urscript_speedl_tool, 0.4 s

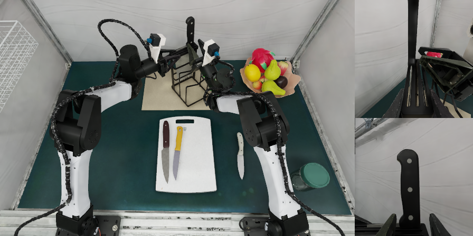R 51 485 601, -45 -45 77, 86 0 51, 43. L -24 507 574, 85 0 53, 53 -2 -85, 32. Camera 712, -3 87 50, 100 3 0

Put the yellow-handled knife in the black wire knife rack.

speedl(in_tool([0.021, -0.085, -0.120, -0.33, -0.80, 0.11]), a=5) # right
rq_move(136) # right
speedl(in_tool([0.000, 0.000, 0.000, 0.00, 0.00, 0.00]), a=5) # left
rq_move(255) # left
